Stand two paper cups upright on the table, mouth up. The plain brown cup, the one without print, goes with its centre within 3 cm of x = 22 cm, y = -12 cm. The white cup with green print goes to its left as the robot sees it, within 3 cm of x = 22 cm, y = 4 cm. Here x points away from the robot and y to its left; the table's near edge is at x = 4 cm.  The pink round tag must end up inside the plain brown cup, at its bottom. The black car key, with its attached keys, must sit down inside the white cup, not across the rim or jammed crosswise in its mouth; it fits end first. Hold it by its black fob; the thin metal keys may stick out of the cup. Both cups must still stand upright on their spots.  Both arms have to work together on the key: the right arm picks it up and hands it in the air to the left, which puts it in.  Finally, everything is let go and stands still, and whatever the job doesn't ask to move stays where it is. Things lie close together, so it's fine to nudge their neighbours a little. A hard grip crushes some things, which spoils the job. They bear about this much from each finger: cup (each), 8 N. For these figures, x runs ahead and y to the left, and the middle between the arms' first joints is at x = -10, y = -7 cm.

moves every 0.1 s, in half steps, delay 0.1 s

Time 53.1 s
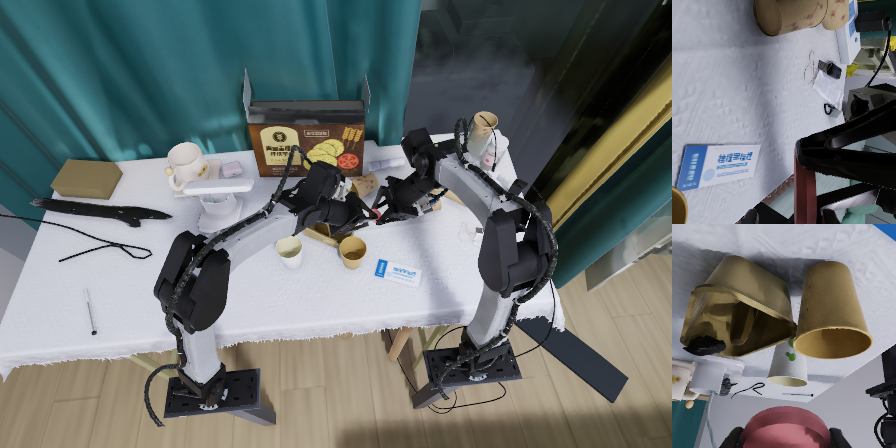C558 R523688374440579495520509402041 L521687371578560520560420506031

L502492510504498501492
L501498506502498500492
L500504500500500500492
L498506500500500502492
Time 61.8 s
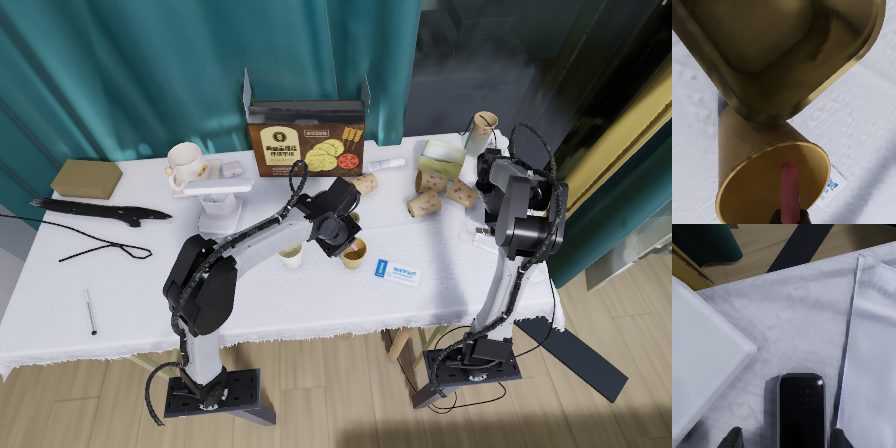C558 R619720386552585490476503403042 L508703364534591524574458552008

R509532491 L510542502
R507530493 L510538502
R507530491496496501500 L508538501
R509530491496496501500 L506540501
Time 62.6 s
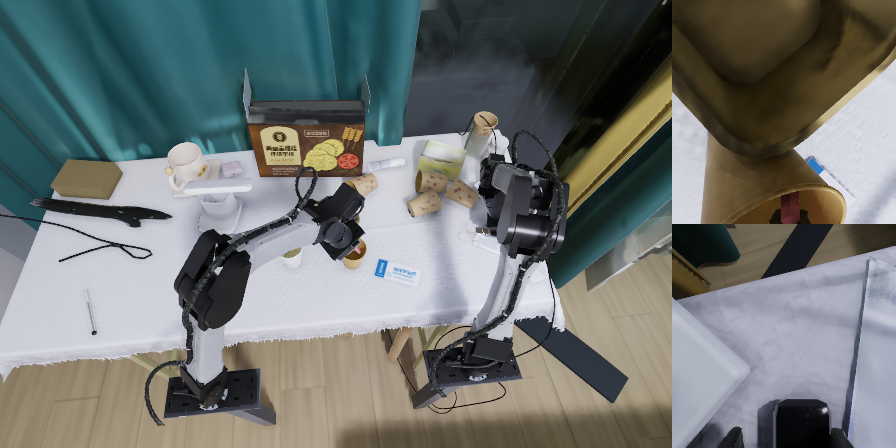C558 R621724385552585489476503403042 L510710365534591523574459553008

R504520486494496501500 L504522499
R502518490496496501500 L504518499
R502516490 L504518499
R502516490496496501495 L504518499500500502515
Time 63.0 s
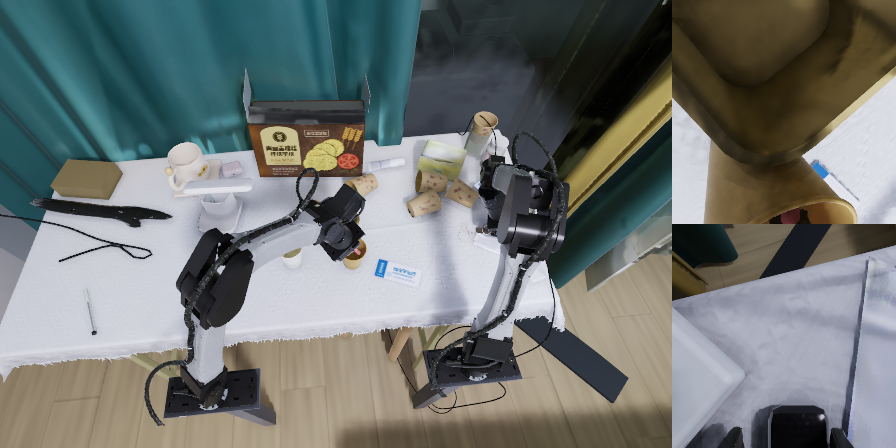C558 R621725384552585489476502403042 L510711365533591523574460553008

R502516490496496501495 L505518497499500504515
R501512492496498501492 L503516496499500504511
R501508496498498502492 L498512498
R500504500500498500492 L496506501
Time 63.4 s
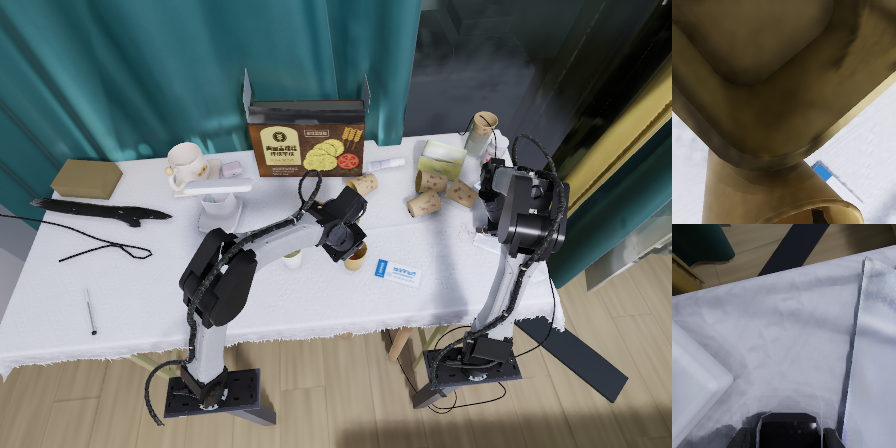C558 R622726383551585488477500403034 L511712364533592522575460553022

R500502500500500500492 L496502501
R500500502500500500492 L496502501
R500500502500500500495 L496502499
R500500500500500500495
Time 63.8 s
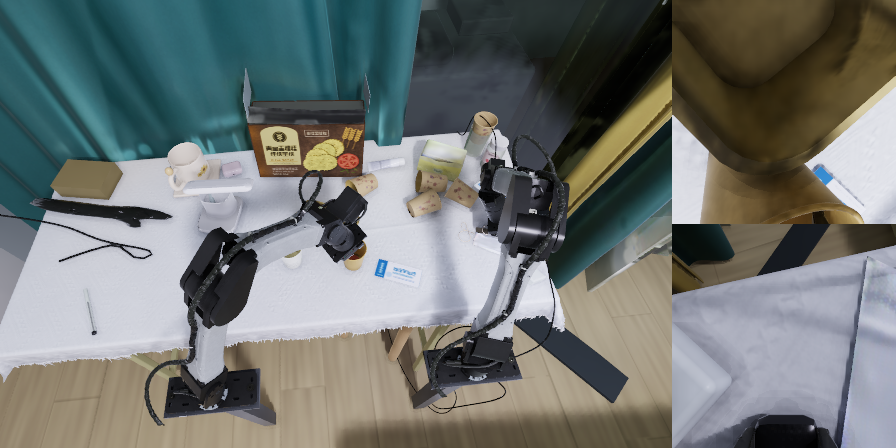C558 R622727383552585488478500403030 L510713365532592523575460553022

R500500500500500500506
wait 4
R479470505502500500500 L493478495
R458438510 L485458490
R435426512509496507500 L478438484500498498500
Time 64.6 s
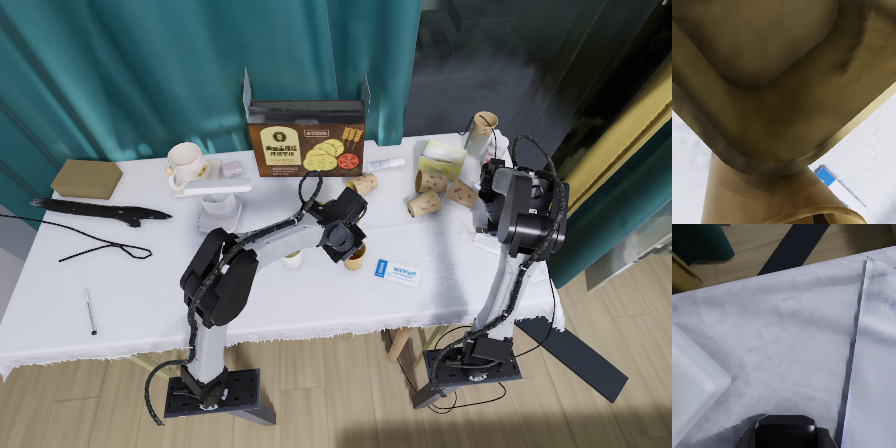C558 R621726382551585487478498403030 L510713364531593522576462553022

R418414521520492513500 L476418486503498494500
R414414521527490518500 L478404486506498491500
R412422519531490523500 L481410493508494485500
R407438512530488525500 L484422499509488481500
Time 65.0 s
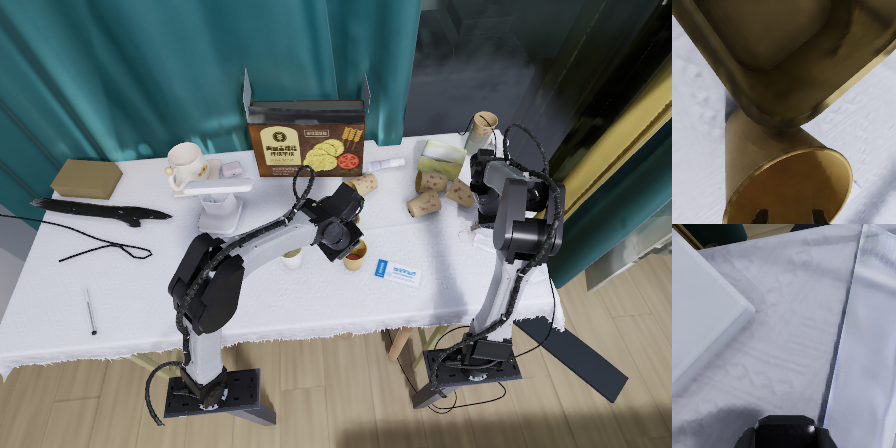C558 R611718386548588496484505401030 L508705362533592523575460553022

R418454509527488524500 L485438504507488481500
R415456515530486527500 L492440513510486477528
R411452524536486528500 L499434522515486472528
R426456523533488523500 L503440521514488474515
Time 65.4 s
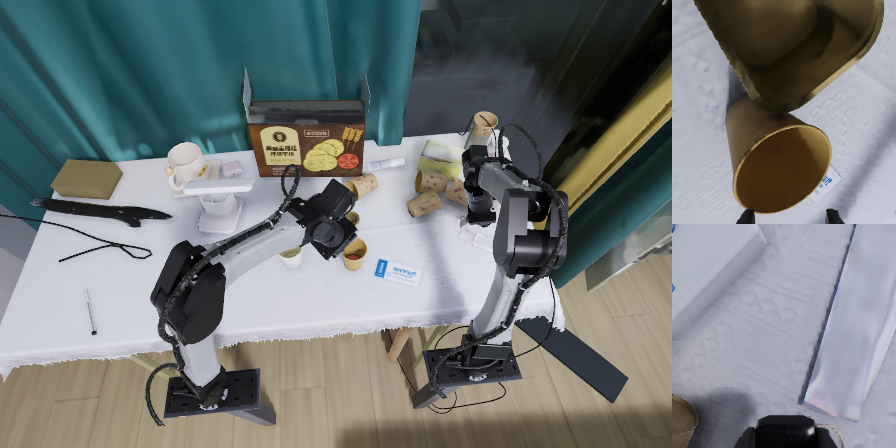C558 R599713386538592508490513401030 L505699362536589528569455556042

R419452528536486526500 L504432523517486470500
R414450531540484531500 L508428528517486466500
R402448529543480535500 L507426531520482463500
R395442534547478536500 L509420536520482461500
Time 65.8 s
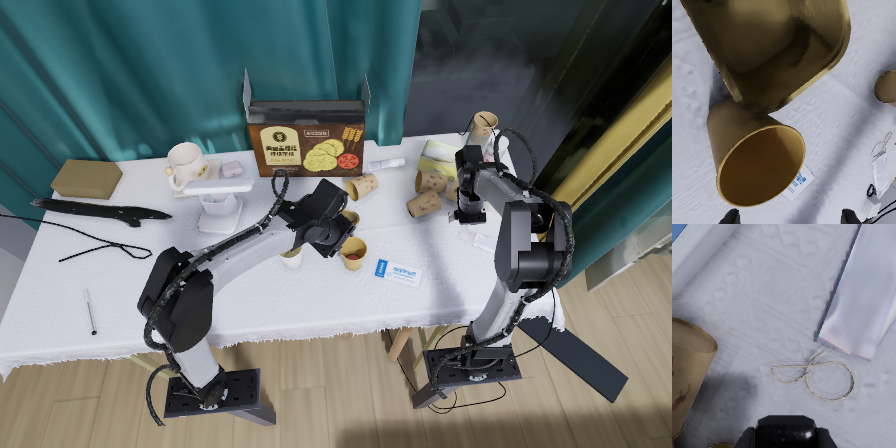C558 R587710387525594523496525403030 L504694364542583537559444559050

R393440538549478538500 L512420538523482459500
R393440540551478538500 L514418541523482459500
R393440540550478540500 L514420543525482459500
R393436540550478540500 L515418545525482459500
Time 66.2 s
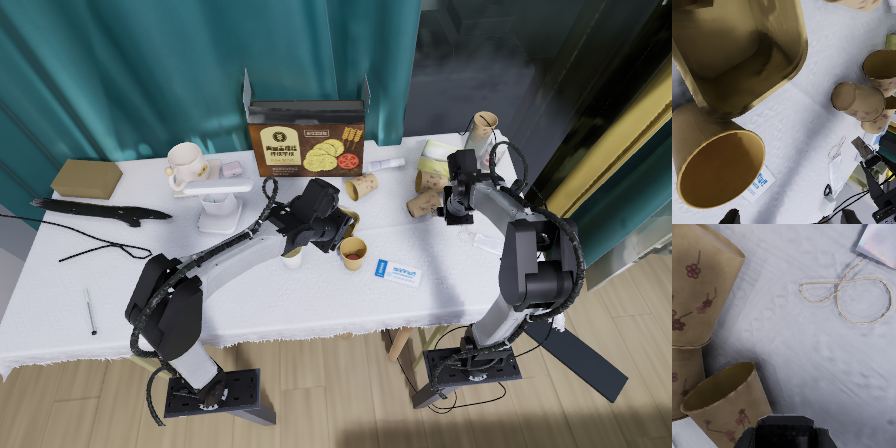C558 R574706389508591541502541409030 L505689368549573547544433559050

R390432543552476541500 L515418547527482458500
R388428543554476541500 L516416551527480458500
R386424543554476543500 L517416557527480458500
R384418543556476543500 L520414564529478458500
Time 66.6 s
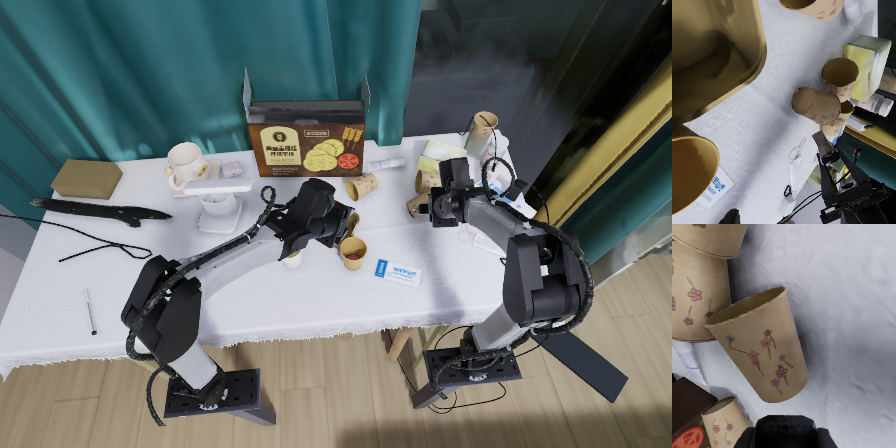C558 R560704391489583555504556417030 L508684373555562556528423558050

R413422539545482533500 L514428551525484468500
R411418539545482533500 L516448551520486473500
R407412538547480536500 L520468552516488478500
R414420531543482533500 L519476548513490482500
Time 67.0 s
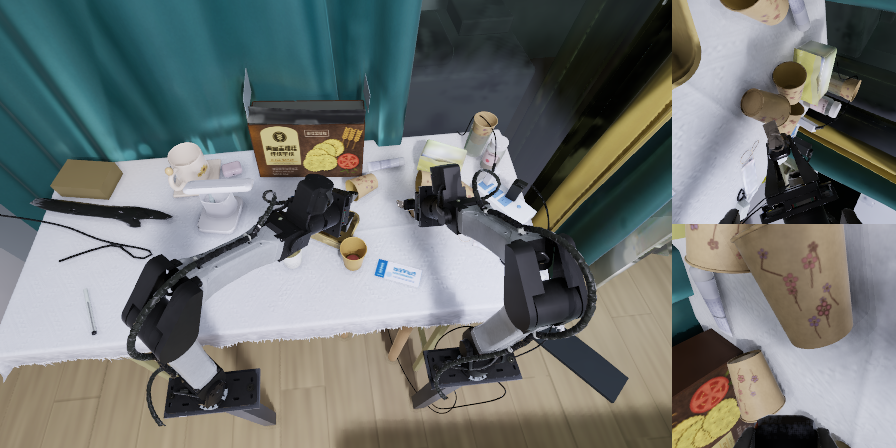C558 R550701395476572565503567426030 L510679379558551564514416553050

R409418528543480533500 L514470537512494486500
R408414530543482533500 L510454528514496486500
R407416528542482531500 L507446521514498486500
R426426523534486528500 L507450519514498488500
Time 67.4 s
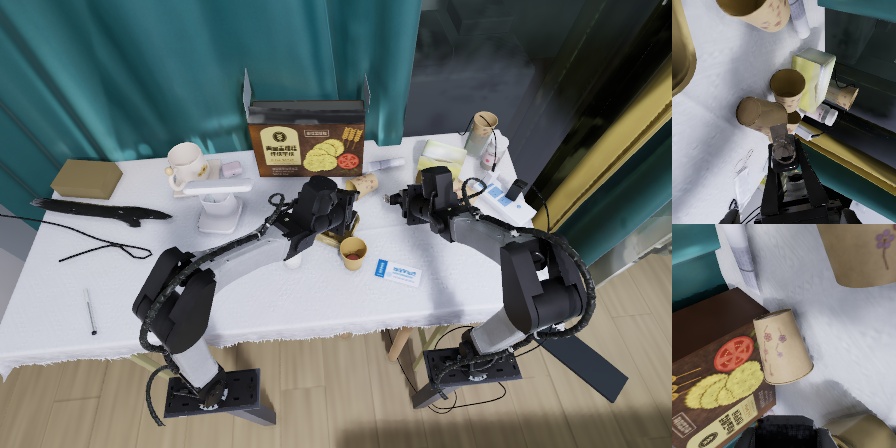C558 R540697397466562571501576434030 L511682381557550566512416553050

R438436521529488523500 L505454519512498490500
R445440518525490522500 L503456517511498492500
R443442515523490520500 L504460515511500492500
R448444512522490518500 L502468512509500493500
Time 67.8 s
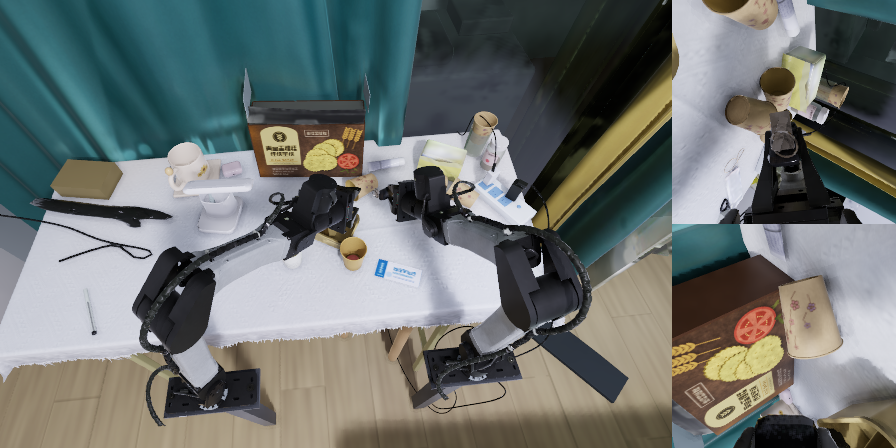C558 R532694399458553574498581441030 L512678383558546568509414551050

R453444513522490518500 L501480506
R457444514522492518500 L500488502
R457444514520492517500 L500494498
R456444511520490515500 L500496498
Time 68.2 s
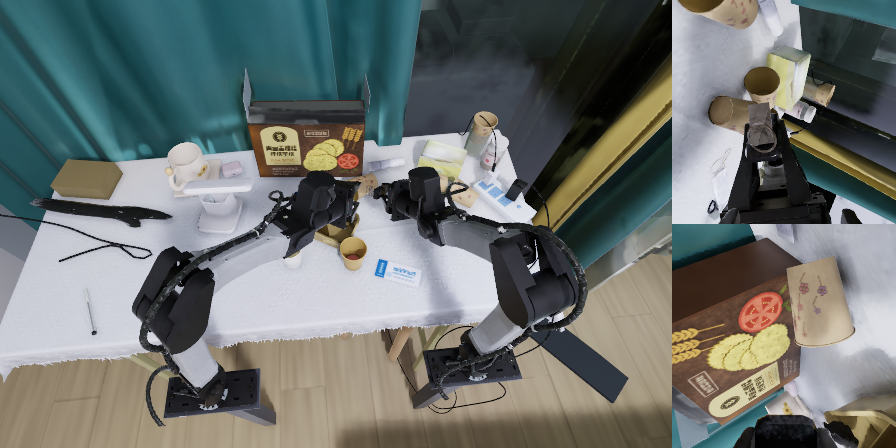C558 R529693399456550575497582443030 L512676384558543569507413549050

R458442510520490515500
R464442511520492515500
R470442511518494515500
R472444510518494513500
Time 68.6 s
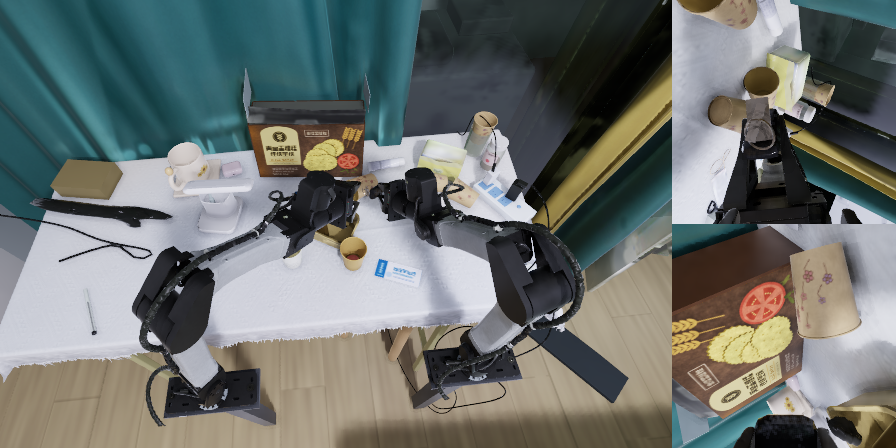C558 R527693399454548575497583444030 L512676384558543569507413549050

R474446510516494513500
R474448508516494513500
R476448508516494513500
R478452509515494510500
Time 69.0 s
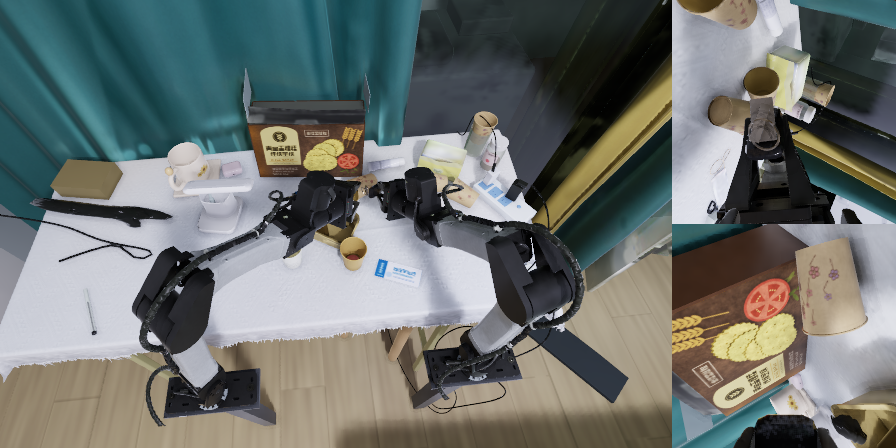C558 R526692400454547575496584446030 L512676384558543569507413549050

R485458508511496508500
R489468506509496506500
R493476503505498505500
R498486500
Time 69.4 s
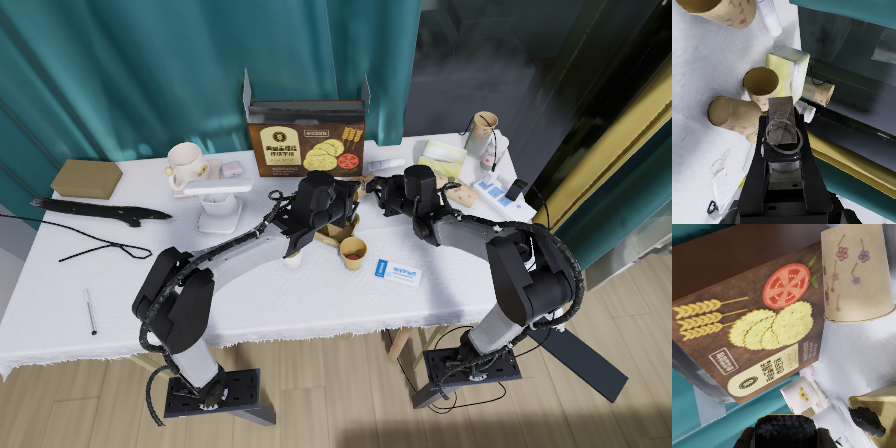C558 R524688401451541577494586449030 L512676384558543569507413548050

R500492498
R500492498
R500492500
R502494500
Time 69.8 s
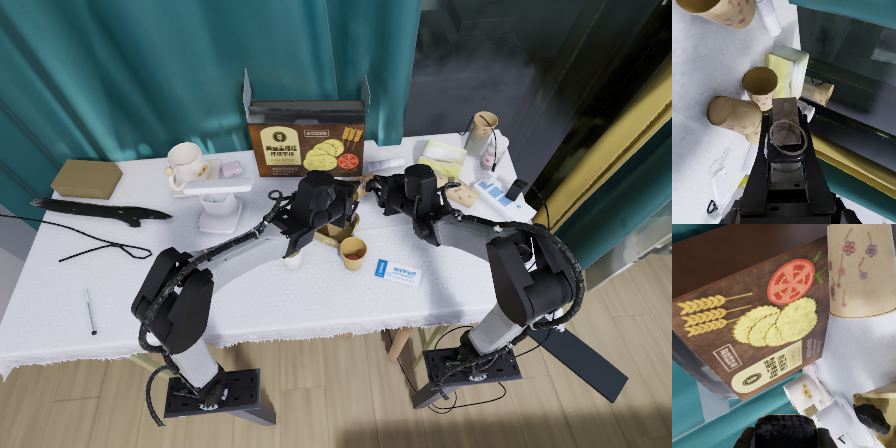C558 R524686401450540577493586450030 L512676384558543569507413548050

hold
R502506498
R502508498
R502508498
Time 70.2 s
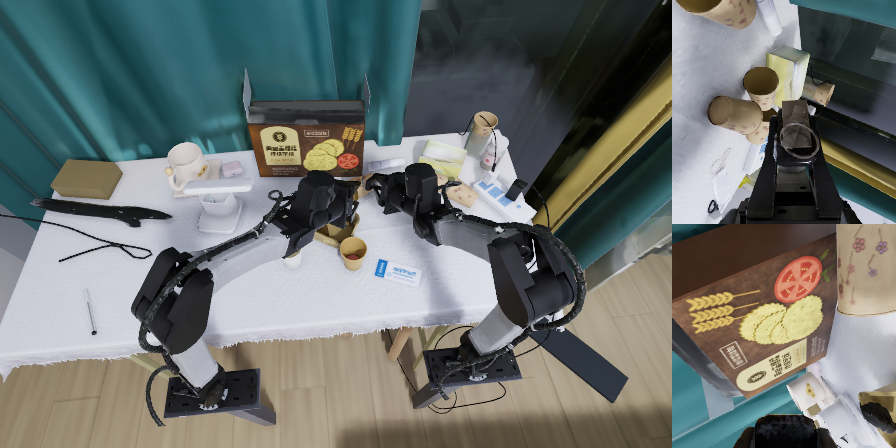C558 R524685401450539577493587451030 L512676384558543569507413548050

R502506498
R502506498
R500504498
hold
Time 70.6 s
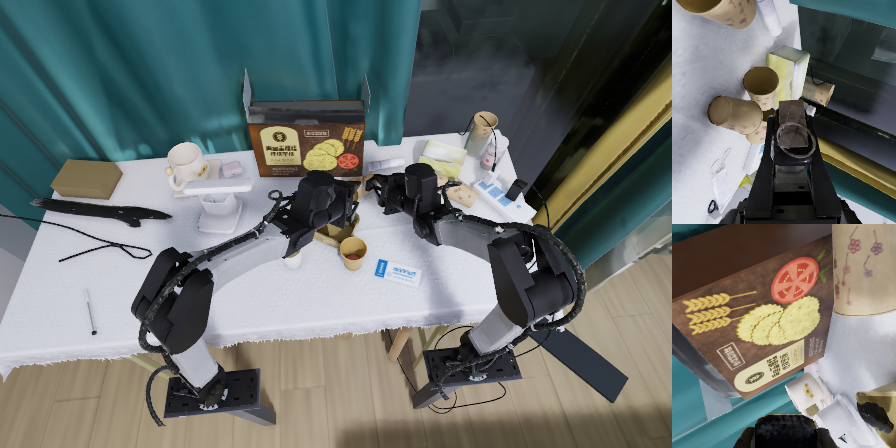C558 R524686401450540577493586450030 L512676384558543569507413548050

hold
L514508516
L525514532
L529520537
L529544535495500503500
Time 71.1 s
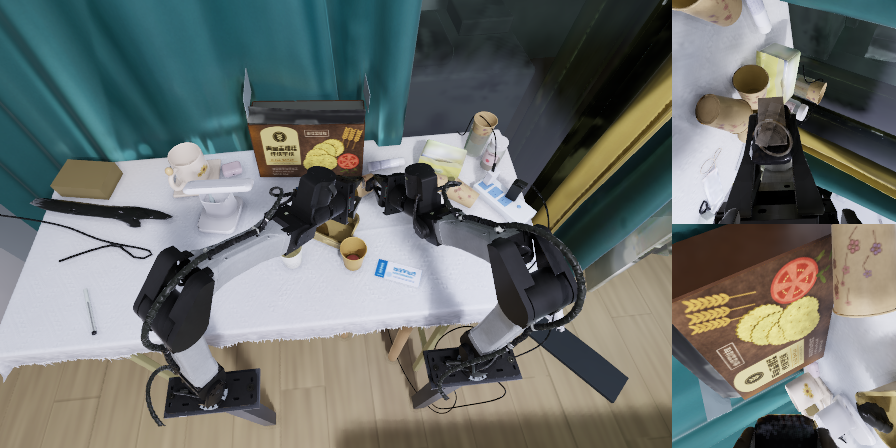C558 R524686401450540577493586450030 L514673387559540570506412546050

L524554528493500505500
L522548528495500503500
L521540523
L517536519
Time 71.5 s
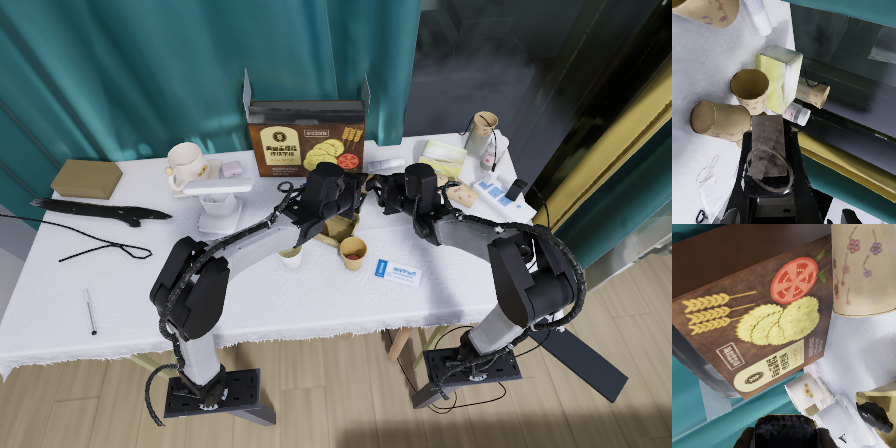C558 R524686401450540577493586450030 L517676391559542569506412548050

L517536519
L517534519
L519534519
L517536519
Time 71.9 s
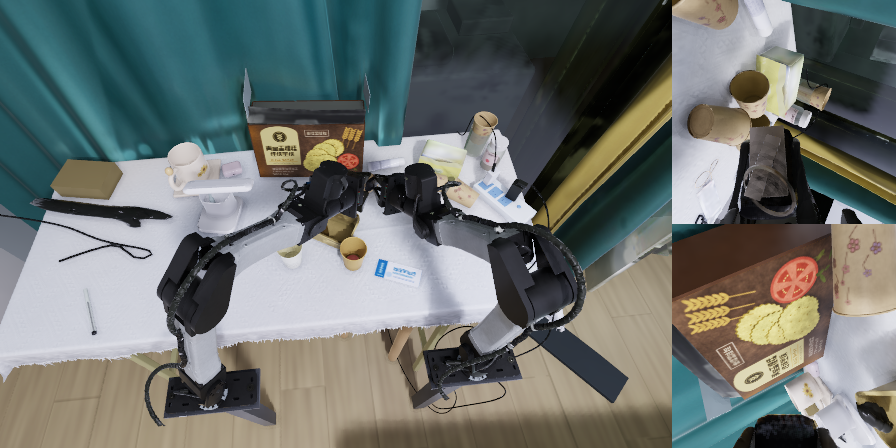C558 R524686401450540577493586450030 L519677393559542569507412548050

L514532514
L510528512
L509526507
L509526507
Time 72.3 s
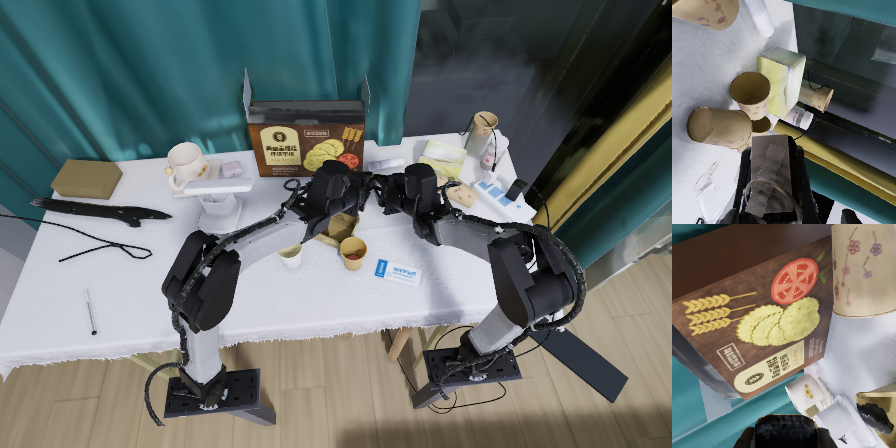C558 R524686401450540577493586450030 L519678394559542569507413548050

L509526507498498502495
L509526507498498502495
L507522505498500502492
L506514503498500502492
L504504501500500500492
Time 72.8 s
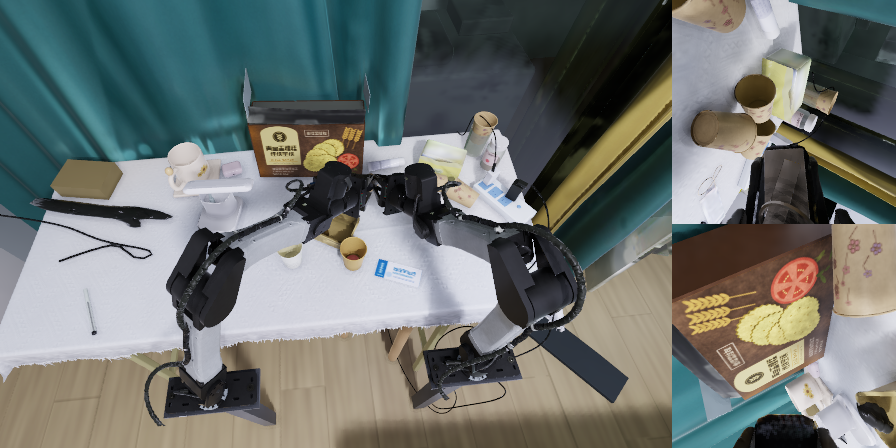C558 R524686401450540577493586450030 L520682395558544568508413549040

L502500498500500500492
L500500500500500500492
L498502500498500500492
R502506500 L498502500500500500492
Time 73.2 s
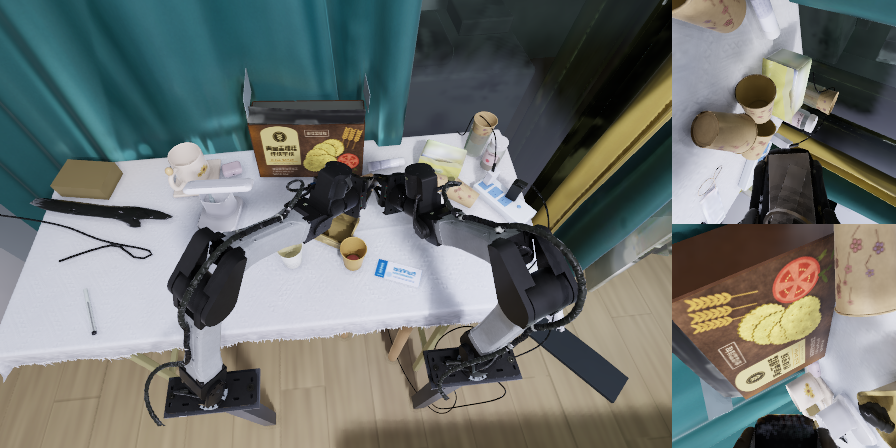C558 R524685401450540577493587450030 L520681395558543569507413549031

R502506500 L500500498500500500492
R502506500 L500502498500500500495
R502506500 L500500500500500500495
R500506500 L498502500500498500506
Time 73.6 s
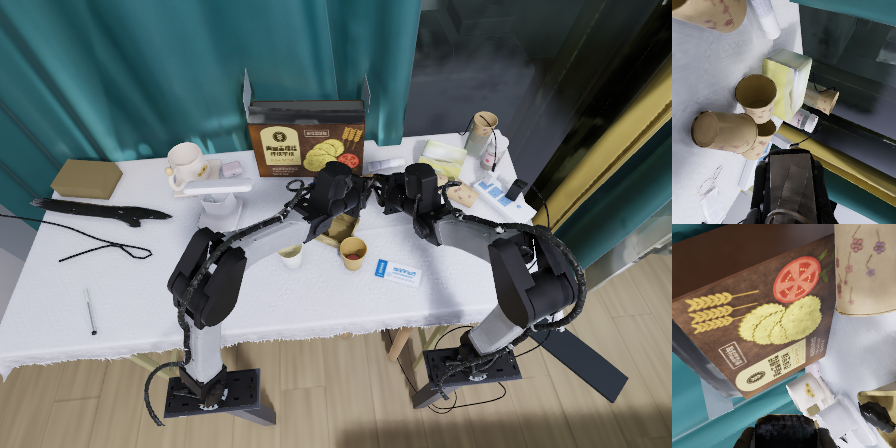C558 R524685401450540577493587450030 L520681395558543569507413549030

R502506500
R500506500
R502506500
R502506500
R500506500
R500506500
R500504500
R500504500
R500504500
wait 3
R500500500500500500518 L500500502
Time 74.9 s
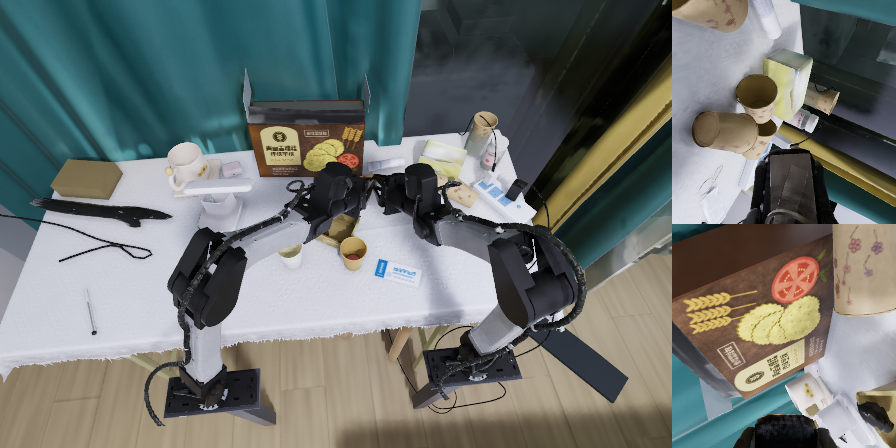C558 R524686401450540577493586450030 L520682395558543569507413549030

R500500500500500500518
R511492483500500500512 L483490479496502501500
R523484467 L466482456491504503500
R526478462 L462474447490504502500
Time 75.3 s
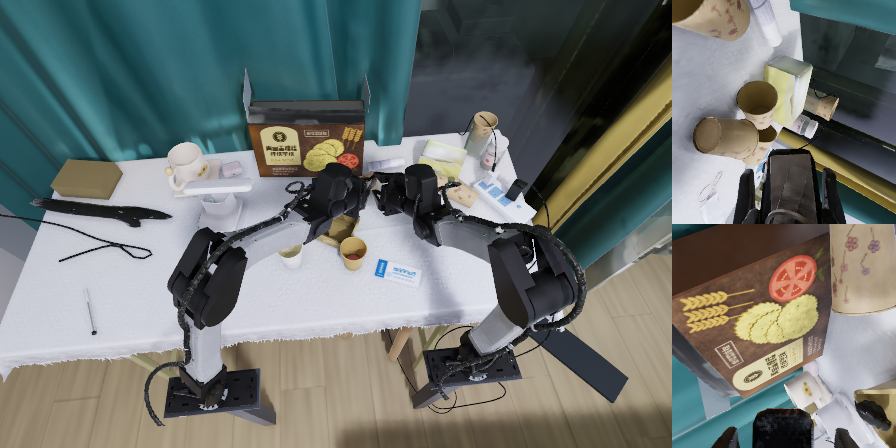C558 R524687399449542576494586449047 L518685393556546569508414551030

R533460461505498493500 L450456442483504505500
R540456462506498485500 L438452444474502510500
R535472471505498483500 L447470453474504510500
R536480479504496474500 L443488453465504515500
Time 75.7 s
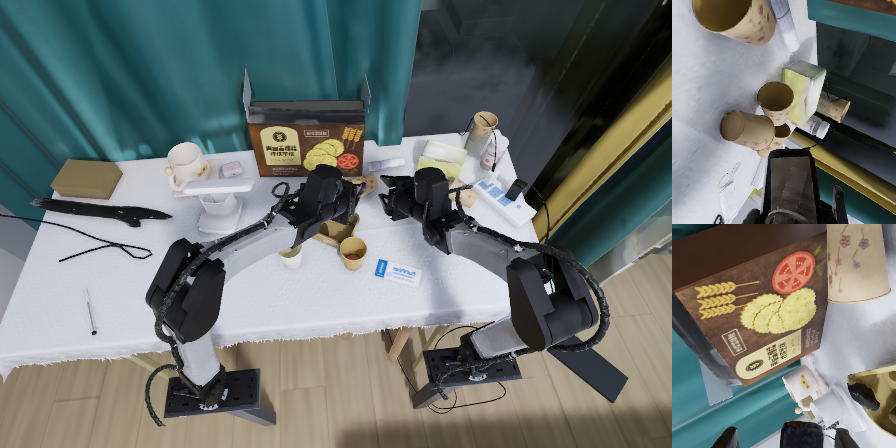C558 R528680393450540576496587451047 L509680387552554567511419557030

R538490488503496468500 L443494451459504516500
R544486503506494462500 L436488443452504519500
R544466517510494461500 L428480440452502519500
R541454533514492462500 L427482436450502521500
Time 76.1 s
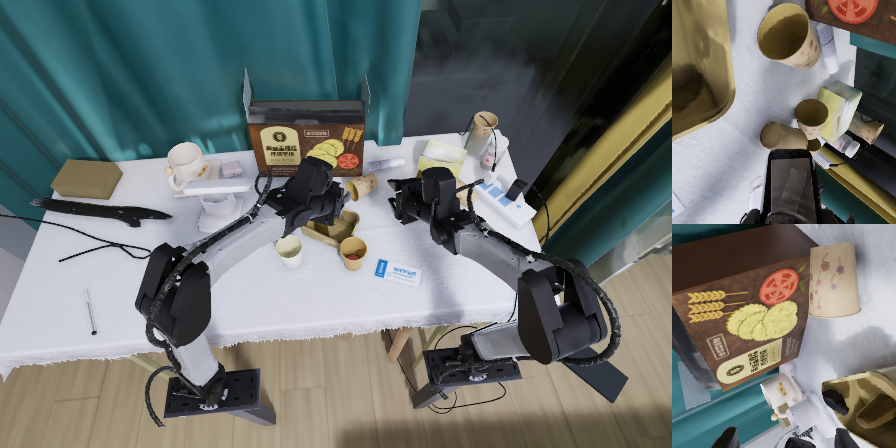C558 R534682392455549575511586450047 L500681384544570556517432572030

R543456537514492460500 L426490430446504522500
R530474525509494469500 L422500427444504524500
R518492513503496478500 L422512427439504525500
R510498504502496488500 L421532423437504527500
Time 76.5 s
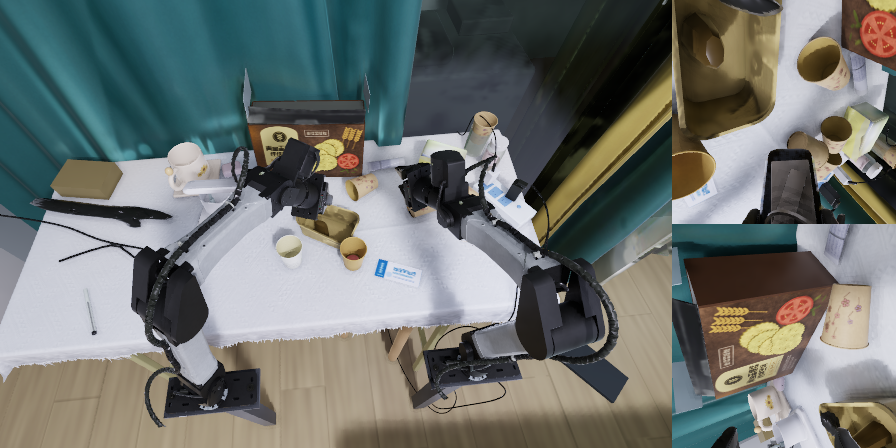C558 R538677396459551576524586455047 L489677380535583544519448583030

R507492505503498492500 L420542419433506528500
R507486507503500494500 L420542417435506526500
R507486507 L423534421442504523500
R505486509 L433528427449504518500
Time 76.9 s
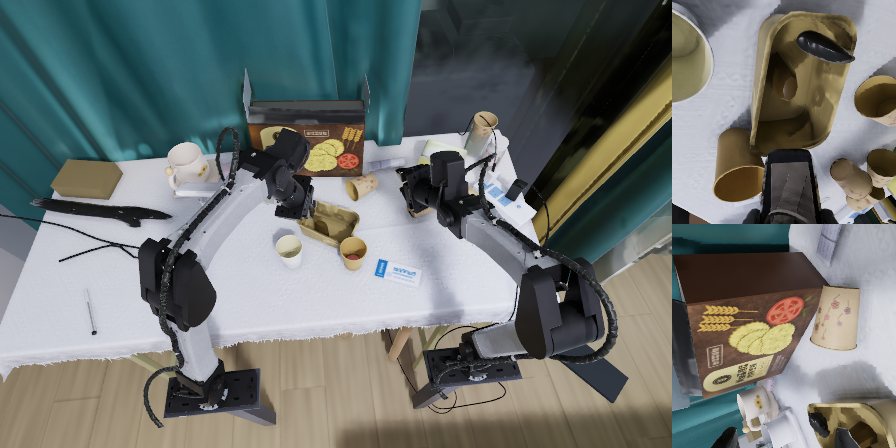C558 R538678396459552575527585455047 L479682374524595522523472593030

R505490507 L446526433455504513500
R503496505 L458524443464504511500
R504498503 L468522448469504507500
L475518454473504506500
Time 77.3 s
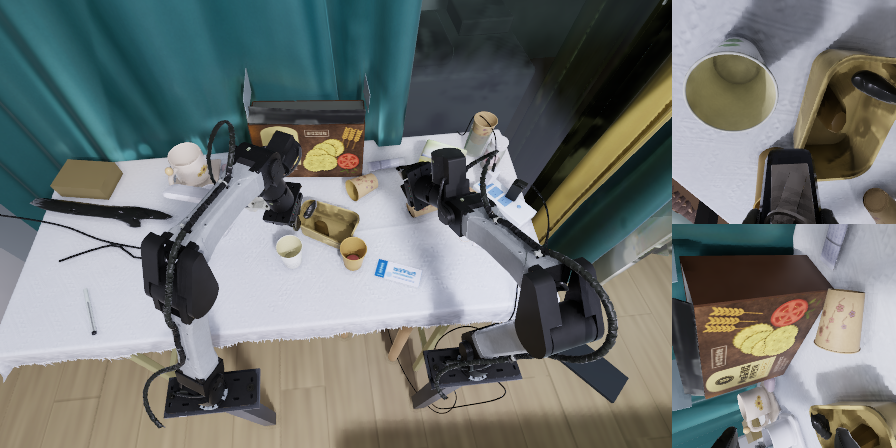C558 R539676396459552575528585456047 L473686371518598512524484596030

L477520456473504504500
L475524454473504506500
L475524454473502506500
L475524452471502506500
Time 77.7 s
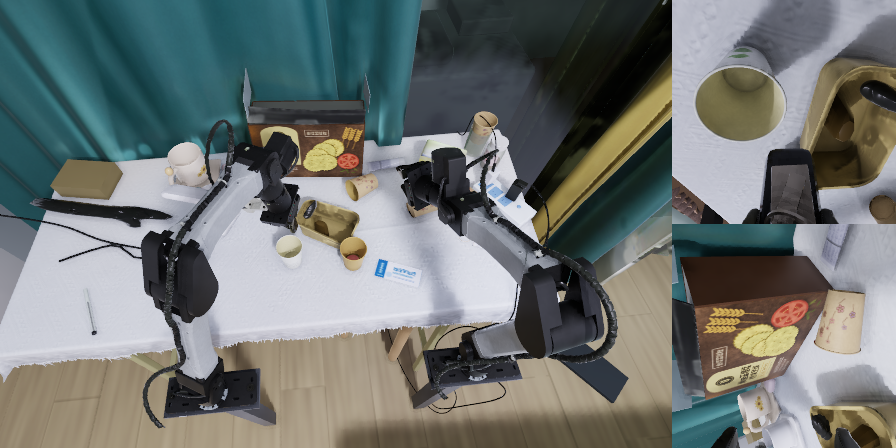C558 R539676397460552575528585456047 L471688370517598509524487596030

L479520454473502504500
L483516457475502504500
L486512457477502503500
L488510458477502503500
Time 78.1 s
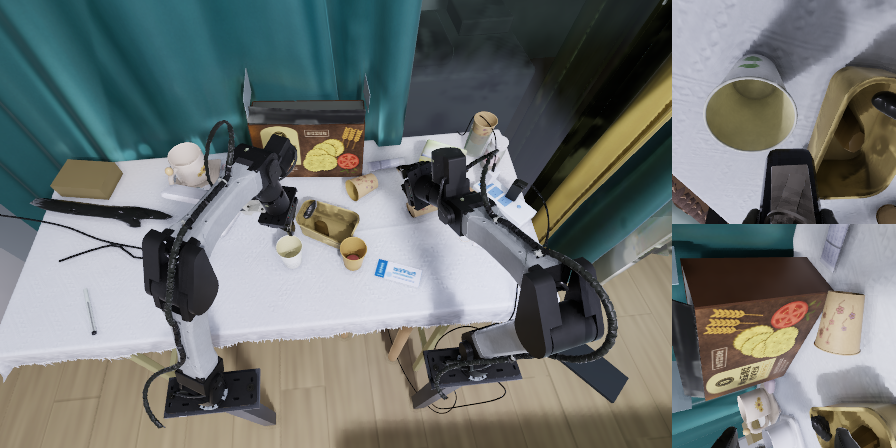C558 R539676397460552576528585456047 L470689369516599507524490596030

L488510458477502503500
L488510458479502503500
L490508462480502501500
L491504468484502501500
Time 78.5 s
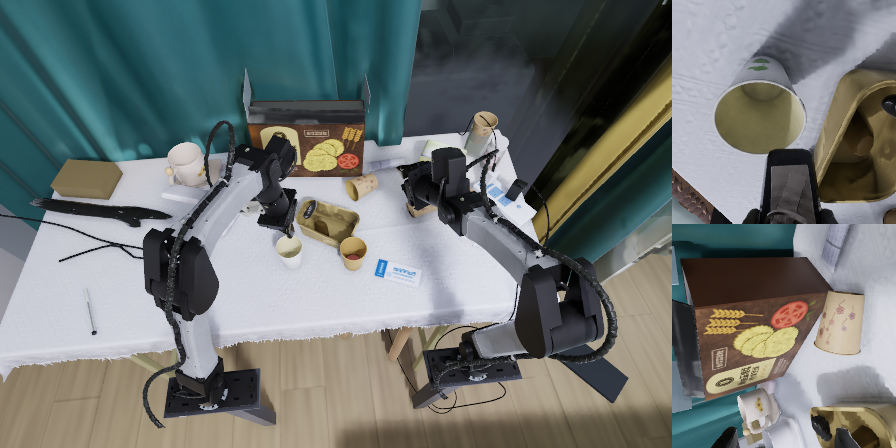C558 R539676397460552576528585456047 L469690367514599503525494597030

L494500477488500500500
L497498483492500501500
L499498492
L500496498
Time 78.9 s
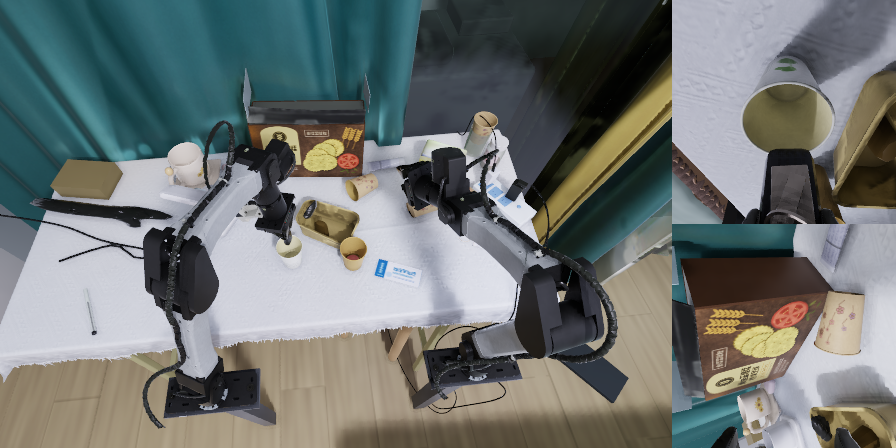C558 R539676397460552576528585456047 L468691364514599497525500597030

hold
L501496504
L503496507
L503496507
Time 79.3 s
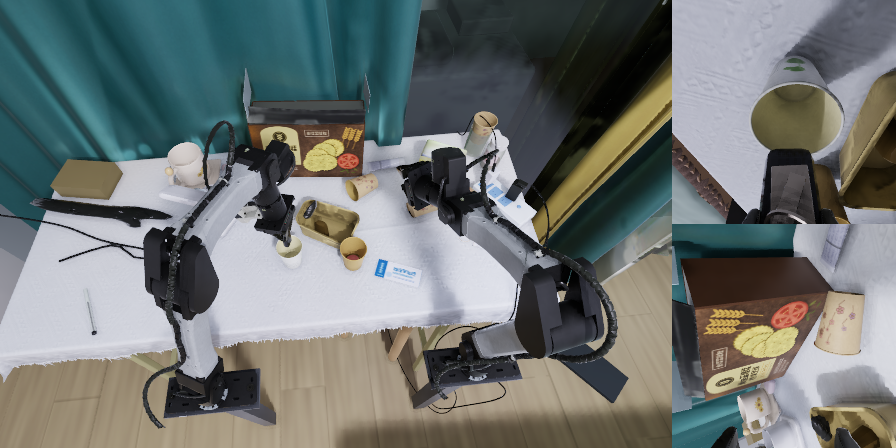C558 R539676397460552576528585456047 L468691363514599496525501597030

L503496507
L501498506
L501498504
hold
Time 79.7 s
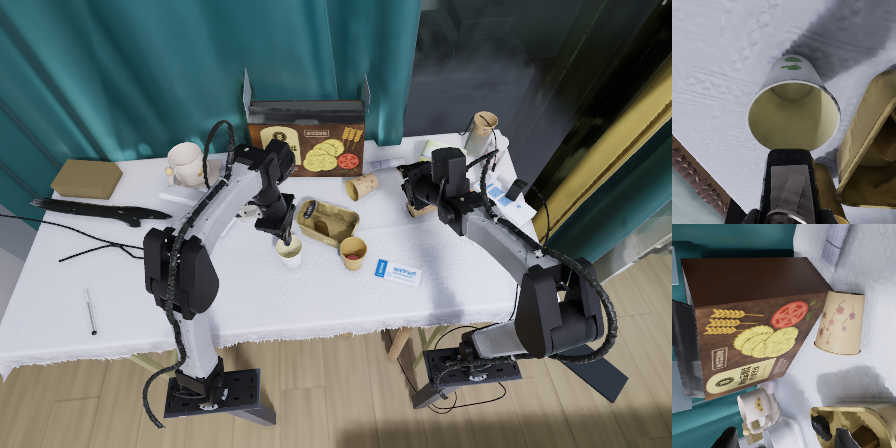C558 R539676397460552576528585456047 L468690364514599496525500597030

hold
L506518515509500497500
L510538528513500496500
L505564521509500497500
L501574508
L499556504
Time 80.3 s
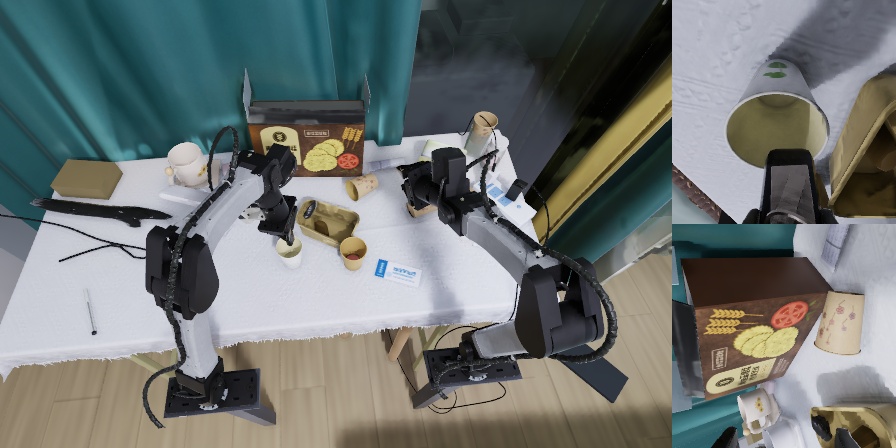C558 R539676397460552576528585456047 L469698366515599499525497597030

L500548502502500498500
L499542504
L498546498500500500500
L497538495
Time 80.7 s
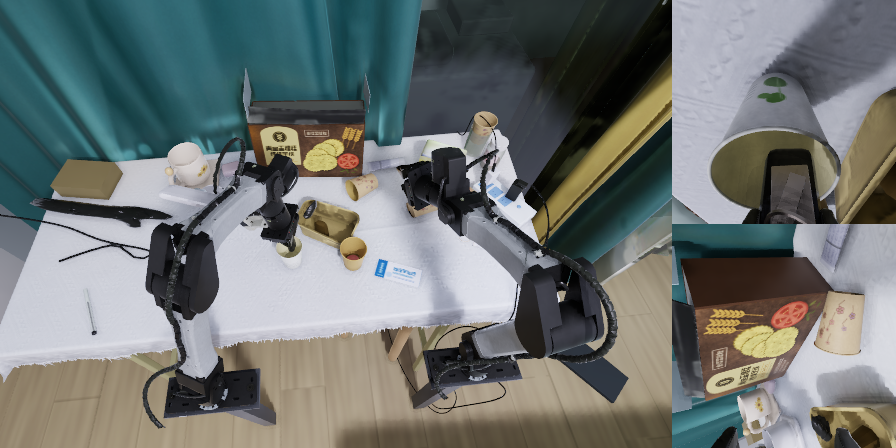C558 R539676397460552576528585456047 L469705366515599499525497597030

L496532497
L497532495
L495534493
L495534491496500501500
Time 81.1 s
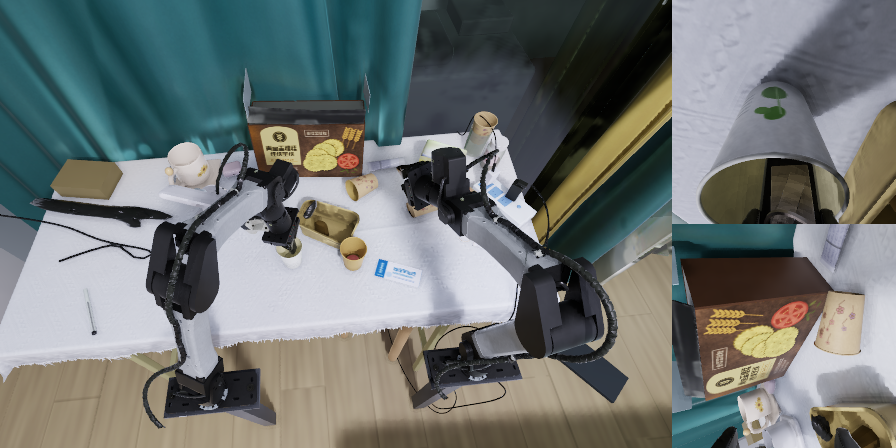C558 R539676397460552576528585456047 L469707366516599500525496597030

L495532491
L494532489493500503500
L494532487493500503500
L494526489493500503500
